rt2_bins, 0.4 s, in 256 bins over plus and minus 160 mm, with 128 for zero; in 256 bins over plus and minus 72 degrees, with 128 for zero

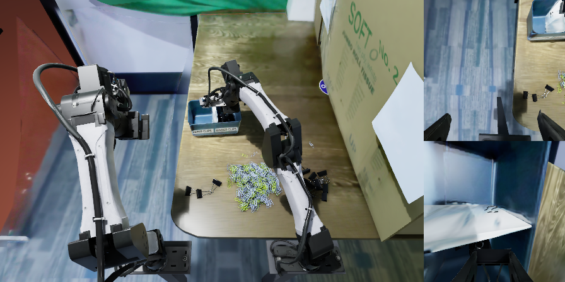R 558 12 93, 39 26 -88, 89 13 44, 32. L 267 280 321, 48 3 -88, 3 -100 -2, 92. Camera -149 42 866, 57 2 -82, 0 -100 -2

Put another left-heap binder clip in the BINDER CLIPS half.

0 128 128 127 128 128 128 179 128 128 128 128 128 128 0
